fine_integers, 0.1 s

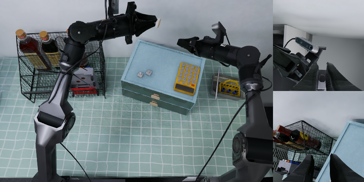R 466 -171 352, 55 74 -39, 30 -61 -74, 17. L 456 -51 467, 32 -94 -10, 7 -8 99, 7. Camera -1 1 937, 43 -1 -90, 0 -100 1
46610,-17067,35215,-20653,-30,-8201,1711,45639,-5144,46682,16464,3022,2198,653

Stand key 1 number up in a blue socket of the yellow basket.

45480,-15102,38678,-18954,1711,-7474,1808,45646,-5121,46698,16471,3013,2207,182
